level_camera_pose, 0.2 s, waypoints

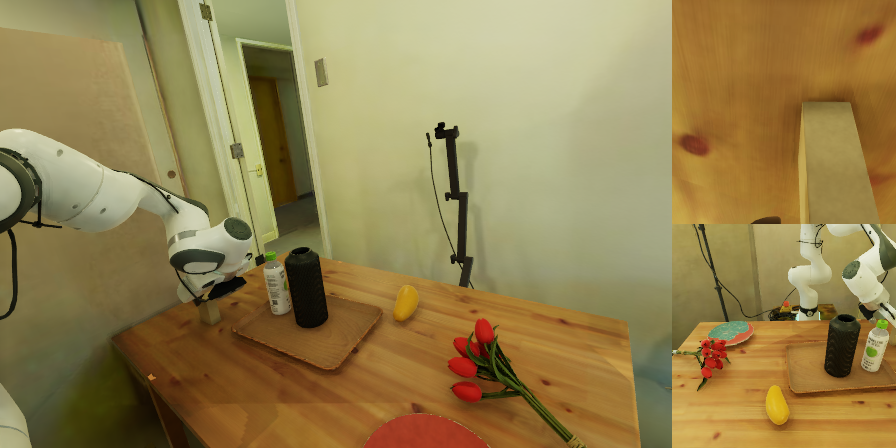R -447 415 817, -57 71 42, -59 0 -81, 60. Camera 502, -4 28 96, 99 13 0
R388604454443571542441500419060

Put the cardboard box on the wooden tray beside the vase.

R386609456442570542441500419021
